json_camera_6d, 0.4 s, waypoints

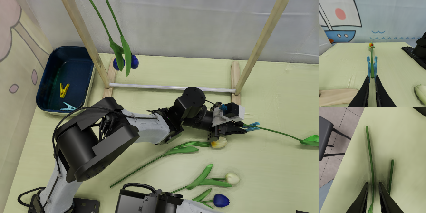R -22 298 638, -17 45 88, -39 -85 36, 25. L 232 62 658, 97 21 7, -17 91 -37, 14. Camera 715, -6 -37 -93
{"right": {"position": [-0.022, 0.298, 0.638], "rotation": [-0.906, 0.278, -0.320, -0.388, -0.848, 0.361], "gripper": 0.025}, "left": {"position": [0.232, 0.062, 0.658], "rotation": [0.142, -0.353, -0.925, -0.173, 0.911, -0.374], "gripper": 0.014}}

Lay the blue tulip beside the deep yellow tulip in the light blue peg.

{"right": {"position": [-0.013, 0.300, 0.647], "rotation": [-0.909, 0.282, -0.306, -0.388, -0.841, 0.377], "gripper": 0.023}, "left": {"position": [0.232, 0.062, 0.658], "rotation": [0.143, -0.354, -0.924, -0.173, 0.911, -0.375], "gripper": 0.008}}
